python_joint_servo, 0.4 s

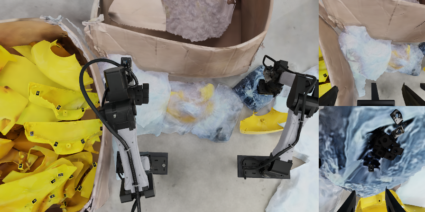R joints -12 154 88 -27 0 -12, 393 -347 100, -4 1 -100, 0 -100 -1, 41. L joints 13 76 98 -85 7 11, 268 305 617, 48 -1 -88, 0 -100 1, 92. Camera 58 195 1504, 17 1 -99, 3 -100 0
right.servo_j([-0.210, 2.688, 1.534, -0.464, 0.008, -0.209])
right.gripper.move(0.041)
left.servo_j([0.219, 1.326, 1.710, -1.481, 0.126, 0.194])
left.gripper.move(0.092)

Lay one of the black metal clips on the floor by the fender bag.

right.servo_j([-0.206, 2.747, 1.598, -0.446, 0.009, -0.207])
right.gripper.move(0.026)
